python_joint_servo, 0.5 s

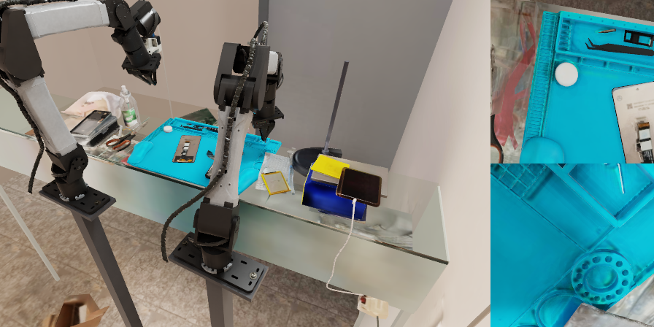R joints 12 126 107 -68 0 -35, 427 -141 75, 5 1 -100, 73 -69 2, 2. L joints -7 85 83 -65 -9 -20, 342 213 223, 42 11 -90, 25 -97 0, 13. Camera -332 -470 591, 71 37 -60, 47 -88 1
right.servo_j([0.205, 2.196, 1.864, -1.194, -0.002, -0.608])
right.gripper.move(0.002)
left.servo_j([-0.125, 1.478, 1.456, -1.126, -0.162, -0.351])
left.gripper.move(0.013)

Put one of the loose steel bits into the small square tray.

right.servo_j([0.245, 2.399, 2.132, -1.163, 0.000, -1.180])
right.gripper.move(0.000)
left.gripper.move(0.014)
